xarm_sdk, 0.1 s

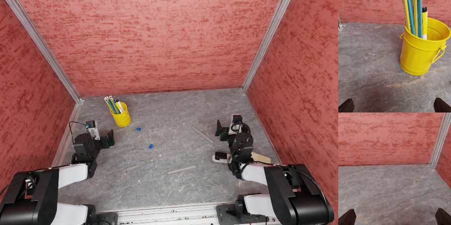R 362 -316 163, 99 -9 -12, -9 -100 3, 93. L 382 307 105, 92 0 -40, 2 -100 4, 93. Camera -72 -15 816, 62 -3 -79, -6 -100 -2
right.set_servo_cartesian([361.7, -316.1, 163.4, 165.9, -82.7, 8.9])
right.set_gripper_position(850)
left.set_servo_cartesian([381.9, 306.7, 105.4, 173.6, -66.2, 7.0])
left.set_gripper_position(850)

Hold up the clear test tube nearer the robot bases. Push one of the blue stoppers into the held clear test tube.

right.set_servo_cartesian([362.7, -306.9, 146.4, 161.7, -68.2, 18.6])
right.set_gripper_position(844)
left.set_servo_cartesian([377.0, 282.5, 109.2, 179.4, -58.9, -1.9])
